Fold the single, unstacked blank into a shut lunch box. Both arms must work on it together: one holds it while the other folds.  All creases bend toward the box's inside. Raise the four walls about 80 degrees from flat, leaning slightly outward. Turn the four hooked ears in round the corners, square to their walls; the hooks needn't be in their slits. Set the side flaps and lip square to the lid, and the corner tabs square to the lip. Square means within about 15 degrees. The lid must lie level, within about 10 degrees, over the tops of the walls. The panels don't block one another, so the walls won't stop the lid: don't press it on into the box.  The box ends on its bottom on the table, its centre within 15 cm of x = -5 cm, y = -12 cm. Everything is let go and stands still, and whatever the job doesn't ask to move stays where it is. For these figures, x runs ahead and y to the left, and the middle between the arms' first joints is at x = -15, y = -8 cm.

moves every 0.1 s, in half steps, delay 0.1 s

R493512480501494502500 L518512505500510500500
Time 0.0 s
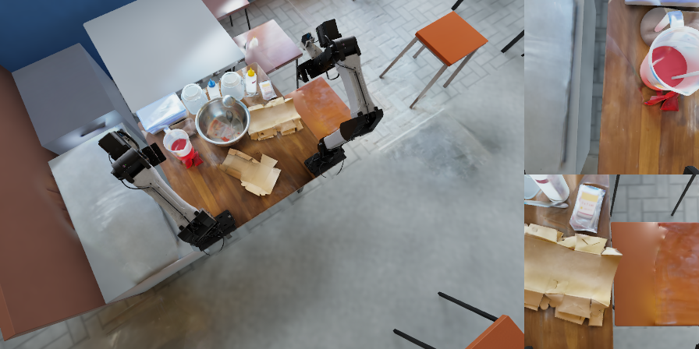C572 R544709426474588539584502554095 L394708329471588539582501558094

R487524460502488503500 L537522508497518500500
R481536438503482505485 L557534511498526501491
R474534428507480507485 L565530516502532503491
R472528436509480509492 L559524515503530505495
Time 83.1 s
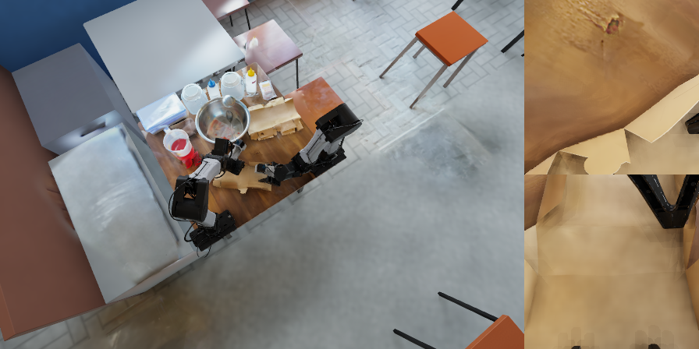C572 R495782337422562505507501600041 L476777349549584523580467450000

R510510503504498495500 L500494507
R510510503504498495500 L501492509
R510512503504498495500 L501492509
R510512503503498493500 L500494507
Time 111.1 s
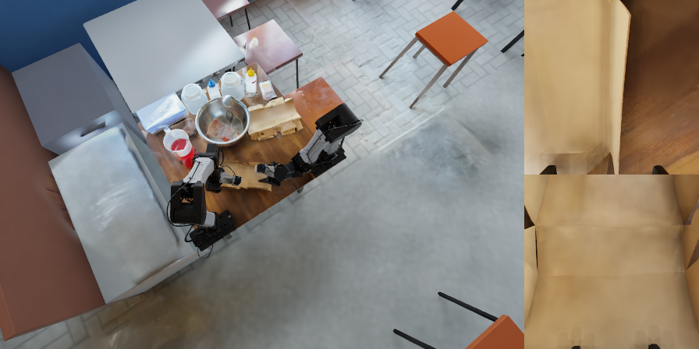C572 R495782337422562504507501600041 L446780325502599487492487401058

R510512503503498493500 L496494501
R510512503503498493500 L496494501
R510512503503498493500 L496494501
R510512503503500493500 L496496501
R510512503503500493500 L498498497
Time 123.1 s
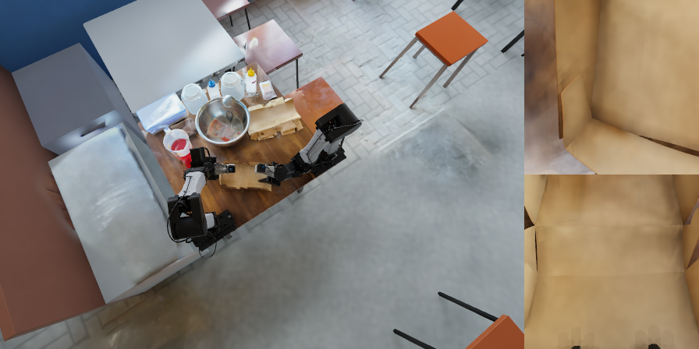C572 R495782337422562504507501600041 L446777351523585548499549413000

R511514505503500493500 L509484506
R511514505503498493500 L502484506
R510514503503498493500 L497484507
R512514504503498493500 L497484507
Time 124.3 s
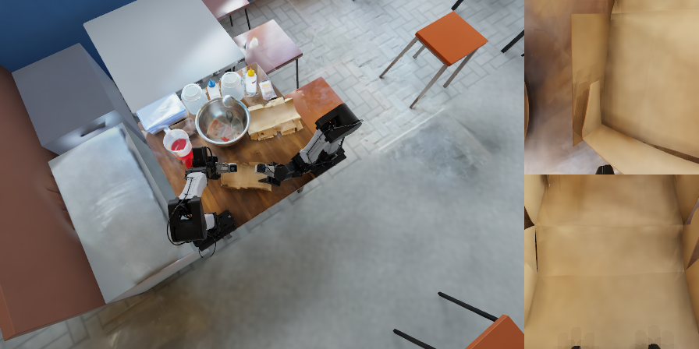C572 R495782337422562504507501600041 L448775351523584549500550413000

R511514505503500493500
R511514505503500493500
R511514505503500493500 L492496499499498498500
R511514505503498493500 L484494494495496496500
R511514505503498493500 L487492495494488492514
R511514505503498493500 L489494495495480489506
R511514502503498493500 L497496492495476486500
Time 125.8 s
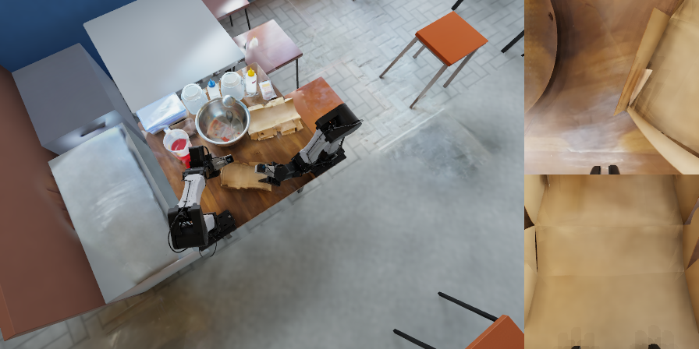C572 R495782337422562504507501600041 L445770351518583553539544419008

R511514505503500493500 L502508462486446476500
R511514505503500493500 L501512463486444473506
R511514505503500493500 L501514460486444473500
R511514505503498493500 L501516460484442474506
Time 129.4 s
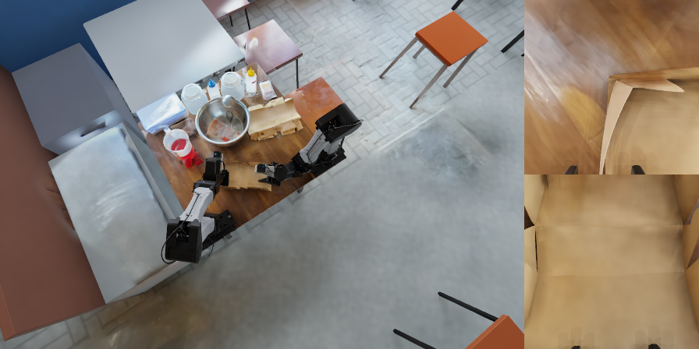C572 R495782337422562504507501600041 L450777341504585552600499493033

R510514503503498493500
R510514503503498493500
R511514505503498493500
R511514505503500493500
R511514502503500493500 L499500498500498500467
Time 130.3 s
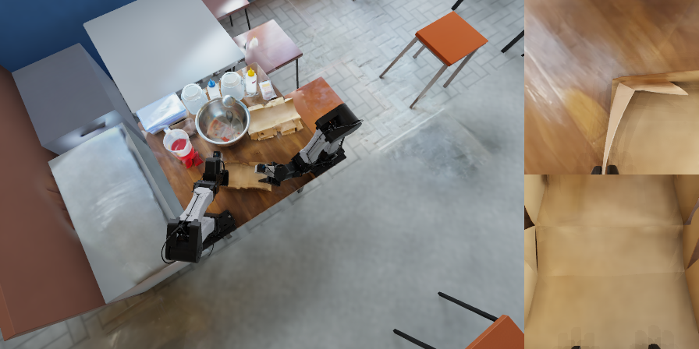C572 R495782337422562504507501600041 L450777341503585552600500494005

R511514502503498493500
R511514502503500493500
R512514504503500493500
R511514505503500493500 L495500496499496508496
R511514505503498493500 L489498495499494516496
R511514505503498493500 L485494493499492523496
R512514504503498493500 L483490493498490528496
R511514502503498493500 L483484493497490531496
R512514504503500493500 L484478494497490534496
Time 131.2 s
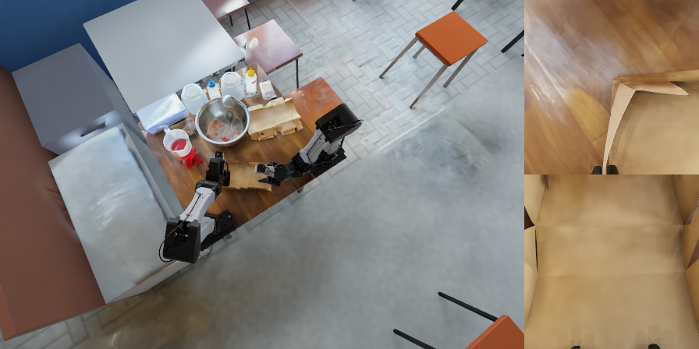C572 R495782337422562504506501600041 L450777341497585553600507494005

R511514505503500493500 L485476493497492534496
R511514505503500493500 L488474494497494534496
R511514505503500493500 L493476493497494531496
R511514505503500493500 L494476492496496529496
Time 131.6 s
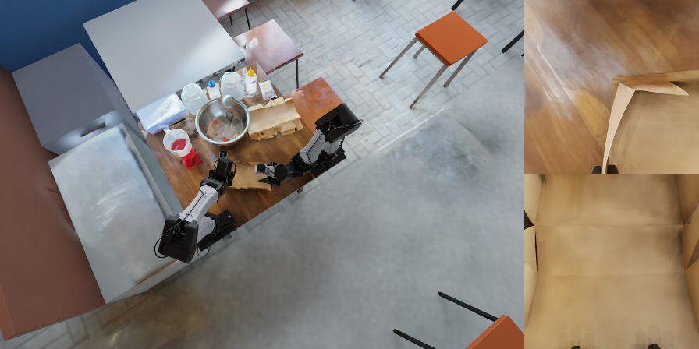C572 R495782337422562504506501600041 L451774341486583554598520494005

R511514505503500493500 L499474491496498525496
R511514505503500493500 L503474490494500519496
R511514505503500493500 L508474487490500514496
R511514505503500493500 L512476486489502508496
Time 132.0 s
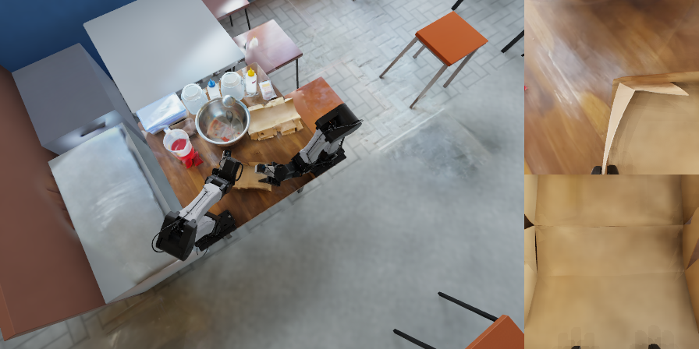C572 R495782337422562504506501600041 L452770341478581554595530494005

R511514505503500493500 L517472483486502500496
R511514505503500493500 L522470480485502493496
R511514505503498493500 L531464478485500486496
R511514505503498493500 L537460476483498480496
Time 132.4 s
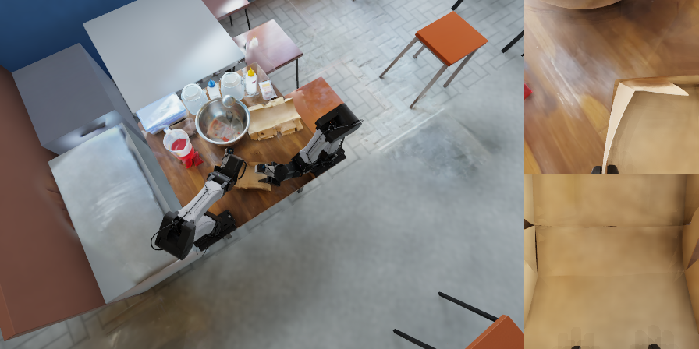C572 R495782337422562504507501600041 L456765341479583552595529492005

R512514504503498493500 L543456477486496473496
R512514504503498493500 L546454478487496470496
R512514504503500493500 L542456480491494470496
R511514505503500493500 L540458484494494470496
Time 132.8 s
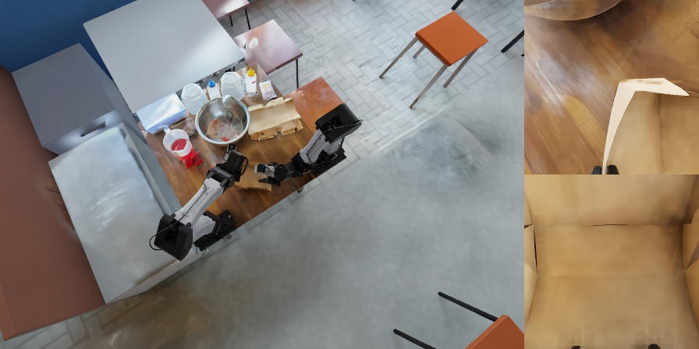C572 R495782337422562504507501600041 L462758340490586549598517491005

R511514505503500493500 L539460485497494471496
R511514505503498493500 L541460489497494471496
R511514505503498493500 L544462489498494470496
R511514505503500493500 L545462491499494471496
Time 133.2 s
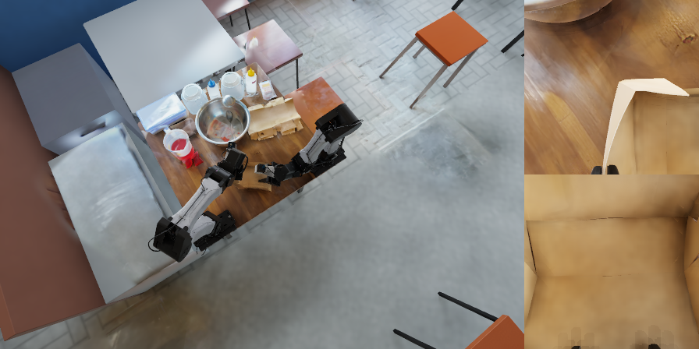C572 R495782337422562504506501600041 L466754340498587549600506493005

R512514504503500493500 L543464492501494473496
R512514504503500493500 L540466494503494476496
R511514505503500493500 L534470496502496479496
R511514505503500493500 L532474497503496483496
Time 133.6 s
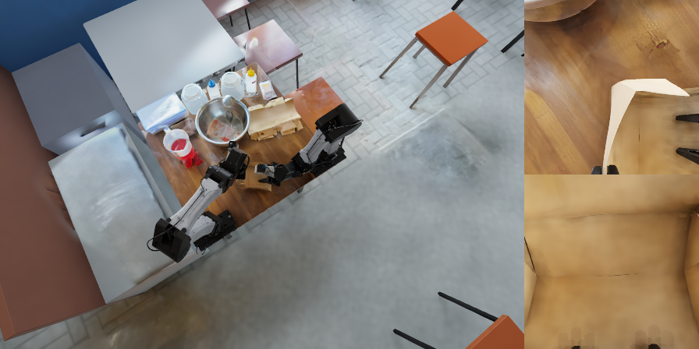C572 R495782337422562504506501600041 L471752339505587548600497495005

R511514505503500493500 L532474497504498485496
R511514505503500493500 L530474498504498488496
R511514505501500494500 L529476499503500490496
R511514505501500494500 L526478499503502493496
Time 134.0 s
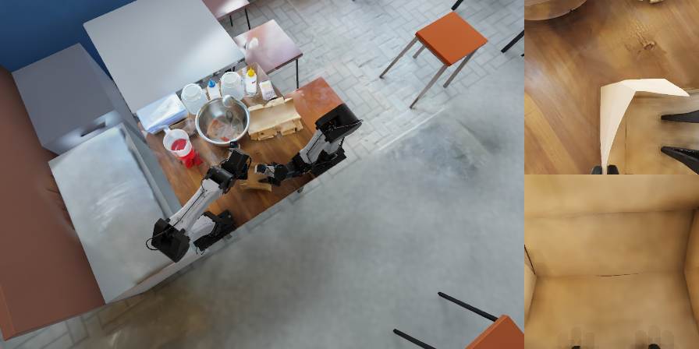C572 R495782337422562504506501600041 L474750338508587549600492497005

R511516505501500494500 L522480500503502493496
R512514506501500494500 L517482500
R512514506501500494500 L516484501
R512514504500500493500 L514484500
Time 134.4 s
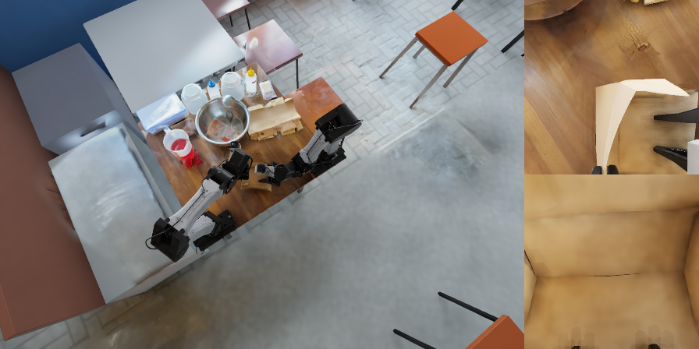C572 R495782337421562504506501600041 L475750338509587549600491497005

R512514504500500493500 L514484500
R512514504503500493500 L513484501
R513514505501502494500 L511486502
R512514506501502494500 L508490501
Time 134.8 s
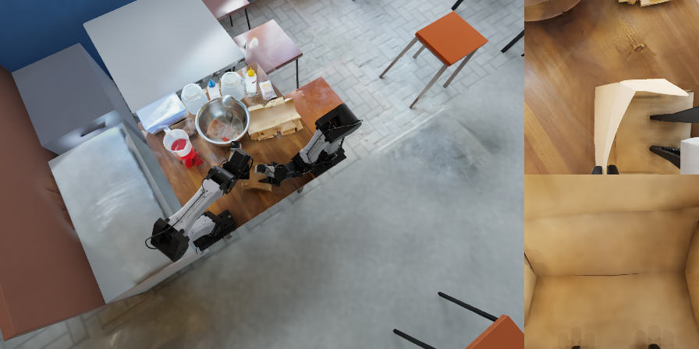C572 R495782337422562504506501600041 L476749338510586550599490497005

R512514506500500493500 L506494501
R511514505503500493500
R512514504503500493500
R512514504503500493500
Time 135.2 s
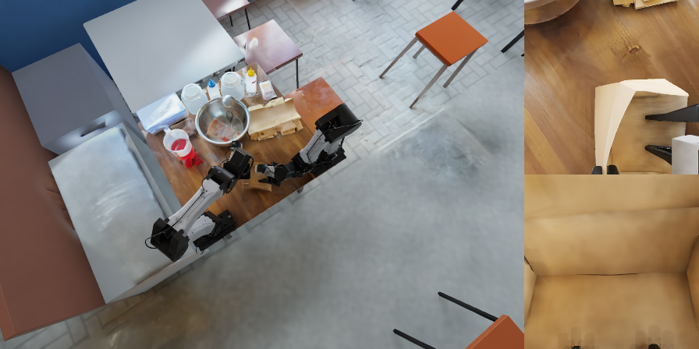C572 R495782337422562504506501600041 L476748338511586550599489496005

R511514505503500493500
R505502504503500493500
R500488503503500493500
R511486509505502489500
R524484513507504485500
R536478514504506492488
R545472512502510496488
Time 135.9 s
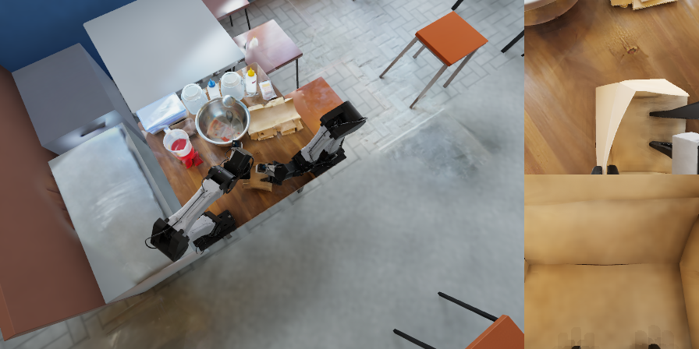C572 R499782339427568507506497600036 L477747339512586550599489495005

R556470507498510501479 L496502498
R561466504495510506485 L496502498
R540468501483520507491 L496502498
R518470502472528505500 L496504498
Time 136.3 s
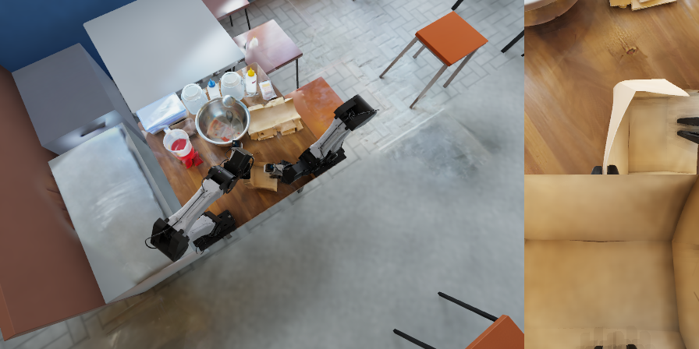C572 R509781339430571506505496600015 L477747339512586550599489495005

R501472504469534505500 L497502500
R497472502469532505500 L497502500
R496470498470530506500 L497502500
R495472496472528505500 L497502500
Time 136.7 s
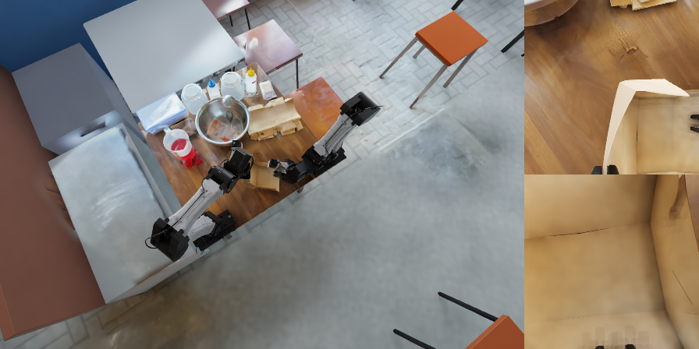C572 R513780340432573508518506598014 L477747339512586550599489495005

R499472498465532502500
R503470500460536501500
R506470501454538500500
R505472504453542499500
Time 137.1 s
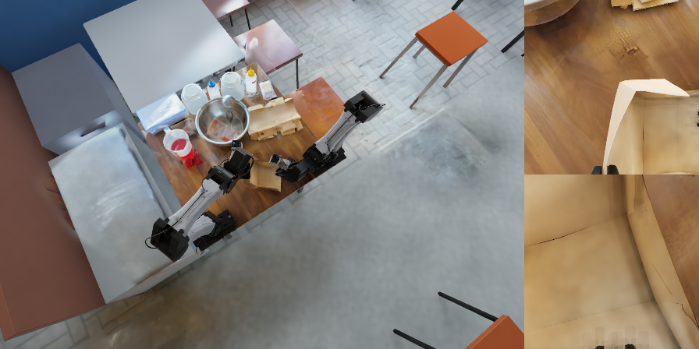C572 R516779342436577507534519592014 L477747339512586550599489495005

R501474502451542500495
R497476500450540501495
R489482495448540502500
R481486494447540505500
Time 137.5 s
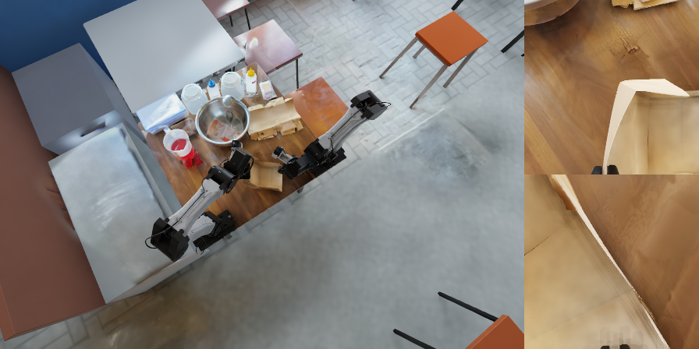C572 R518778344441581504552535578008 L477748339512586550599489496005

R475496493451540503500
R473502492451540503500
R474506491453538499500
R477508492457536498500
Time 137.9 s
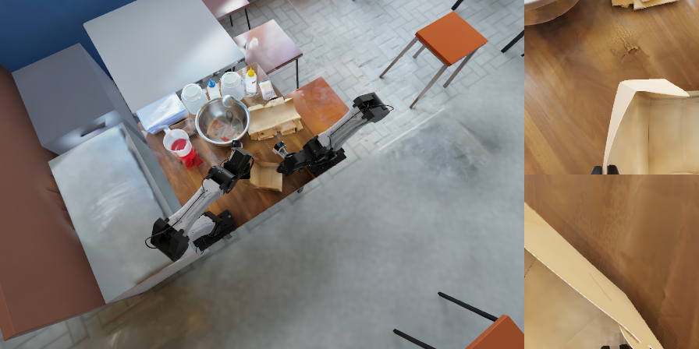C572 R516779344442582499565547559008 L477748339511586550599489496005

R484506491466528497500
R489508495471526496493
R493510500473526492493
R492506506479522495500
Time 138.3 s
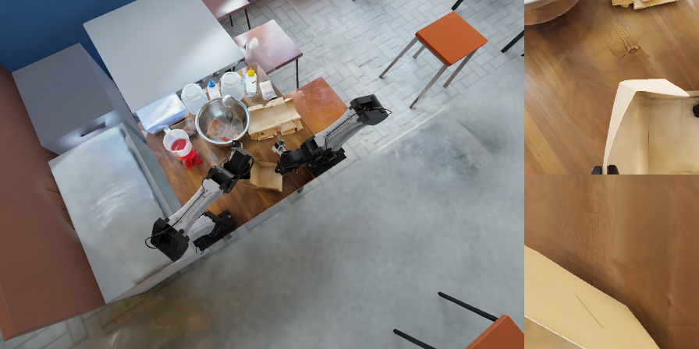C572 R513781344444583495574553540000 L477748339511586550599489496005

R495506511489514495500
R500504510498508497500
R501504509500506497500
R502502510503506498500
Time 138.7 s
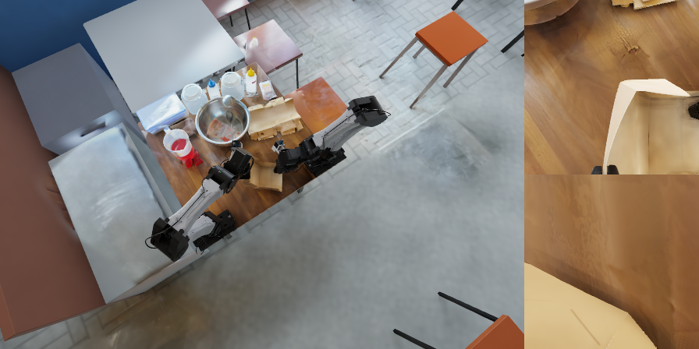C572 R512781344445583492577555532000 L477748339511586550599489496005

R502502510503504498500
R502502510
R502502510
R502502510
R502502510
R502502510 L502500499501498502496
R502502510 L503500500501496502496
R502502510 L508498501502494503496
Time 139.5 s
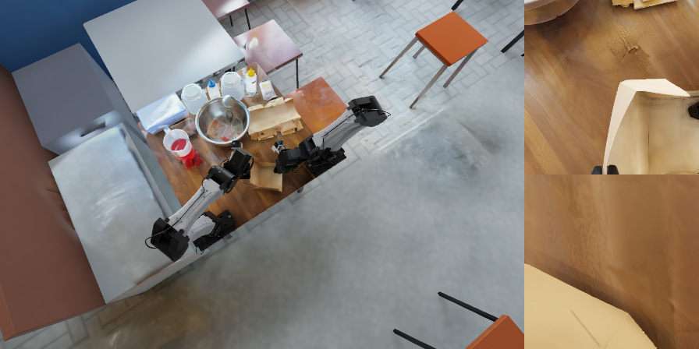C572 R512781344445583492578555531000 L477748338511586550599490496005

R502502510 L514498500502492503496
R502502510 L523496498502492503496
R502502510 L529492499503492500496
R502502510 L532492500503494500496
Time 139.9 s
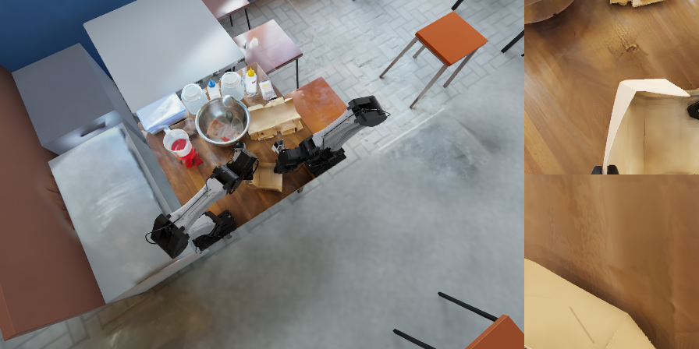C572 R512781344445583492578555531000 L479748338508586550600493496005

R502502510 L533492499503494500496
R502502510 L533492499504496502496
R502502510 L532492497
R505502511 L522492500
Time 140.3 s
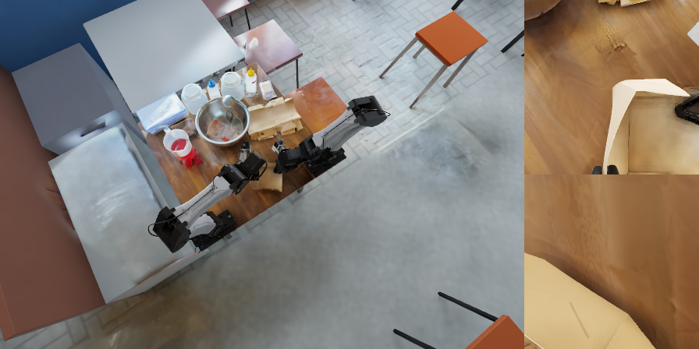C572 R512781344445583492578555531000 L485748337507586551600494497005

R504502512 L520492498
R504502512 L518494497
R505504511503504498500 L520494498503500500496
R505504511503504498500 L518494497
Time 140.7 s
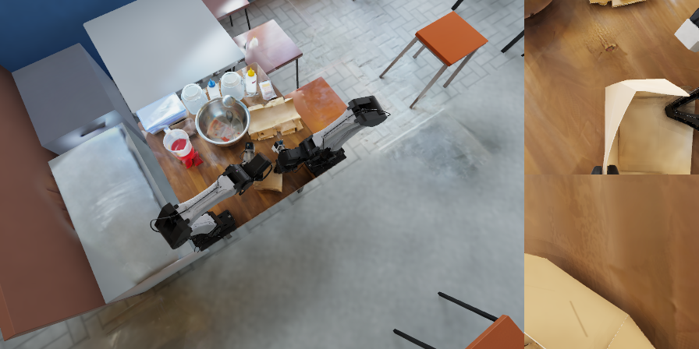C572 R512781344445583492578555531000 L488747337507586551600494497005

R505504511503504498500 L518494497501502502496
R505504511503504498500 L515494497
R504504512503504498500 L515496497
R505504511503504498500 L514498495501504502496
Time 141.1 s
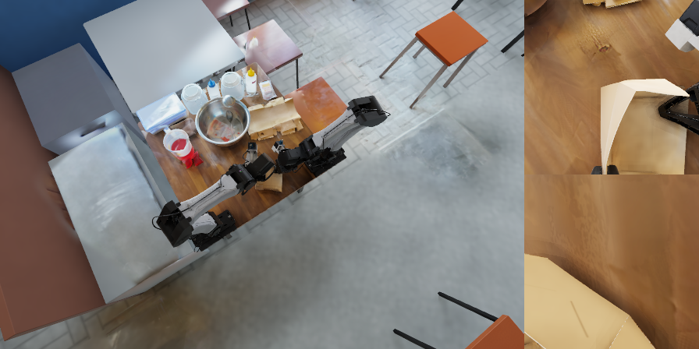C572 R512781343445583491578555531000 L490747337507585552600494497005

R505504511503504498500 L510498498
R504502512503504498500 L508498497
R504504512503504498500 L506498498
R504504512503504498500 L506498498
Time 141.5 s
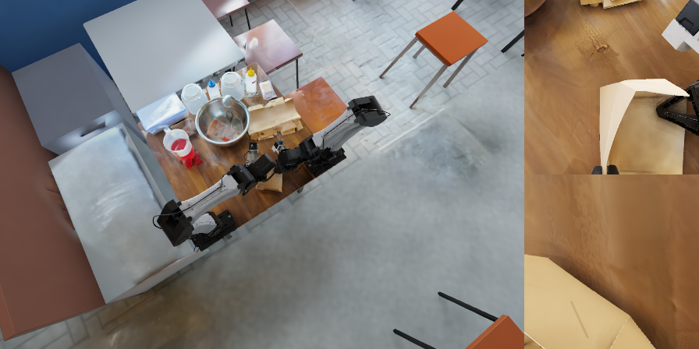C572 R512781343445583491578555531000 L491747337506585552600495496005

R504504512503504498500 L506498498
R504502512504504499500 L506498498
R504502512504504499500 L505498497
R504502512504504499500 L503500498
R504504512505504497500
R504504512505504497500
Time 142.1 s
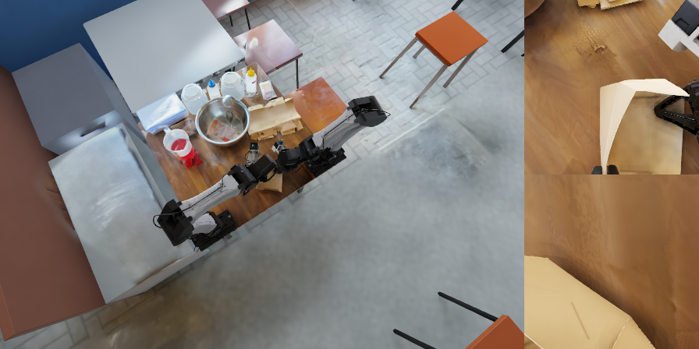C572 R512781343445583491578555531000 L492746337507585552600495496005

R504504512506504498500
R503494508504504499500
R502484506504504499500
R504472502506504498500
R504464499506504498500
R499452498504504502500
R489442498503506508500
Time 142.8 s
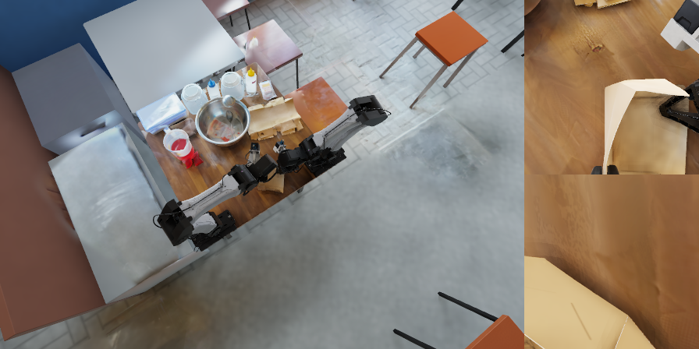C572 R516781343452587493581548533000 L492747336507585552600495494005

R482446503505518514500
R475450503505526521500 L498498504
R469454505506536525500 L498498504
R465456510505540528500 L499498506
